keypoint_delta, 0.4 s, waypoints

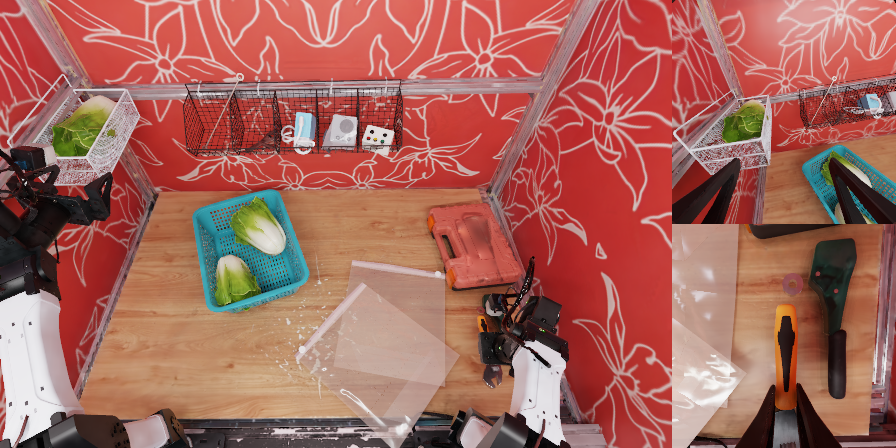R 345 844 282, -1 95 32, 100 2 -4, 21. L -472 461 472, 6 8 100, 99 14 -7, 94. Camera 913, -1 79 61, 100 1 0

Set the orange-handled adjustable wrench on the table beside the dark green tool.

R500523499521493516479492520 L536517468514515485533487507
